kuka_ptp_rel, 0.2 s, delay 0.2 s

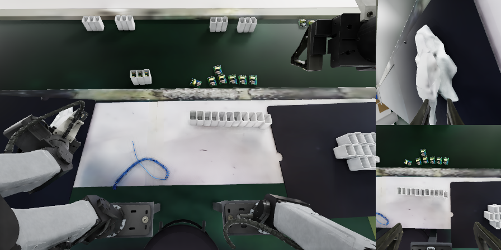R joints -12 77 98 -85 -7 -11, 271 -237 354, 46 3 -89, 2 -100 -2, 93. L joints 38 88 16 28 -4 73, 242 404 52, 52 50 -69, -33 -63 -70, 23. Camera 50 4 602, 37 -1 -93, -2 -100 1

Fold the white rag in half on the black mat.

L: PTP_REL {A1 1.47, A2 -3.66, A3 11.40, A4 -21.09, A5 3.44, A6 -0.57}
L: GRIP(43.6)
